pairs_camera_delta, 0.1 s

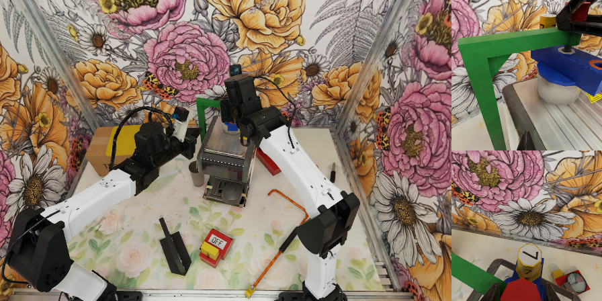R 25 -145 764, -14 -39 91, 99 -14 9, 37. L -86 -60 787, 62 -47 63, 78 48 -41, 0. Camera 883, -1 -64 -77

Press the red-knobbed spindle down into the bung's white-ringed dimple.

R: position x=+1 y=-6 z=-6 rotation rx=+1.7 ry=-0.4 rz=+1.0 grip=-1 | L: position x=+0 y=+0 z=+0 rotation rx=-0.1 ry=-0.1 rz=+0.0
